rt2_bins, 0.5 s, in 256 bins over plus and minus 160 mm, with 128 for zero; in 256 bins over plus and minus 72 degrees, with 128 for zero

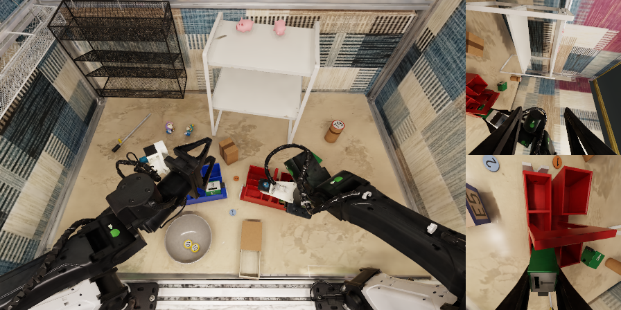R 249 -161 87, 32 13 -94, 92 -27 27, 34. L 273 60 301, 82 -57 -6, 10 3 99, 59. Camera -2 0 744, 52 1 -86, 0 -100 -1

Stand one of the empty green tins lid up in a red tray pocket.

0 124 128 128 128 128 128 194 128 128 128 128 128 128 93
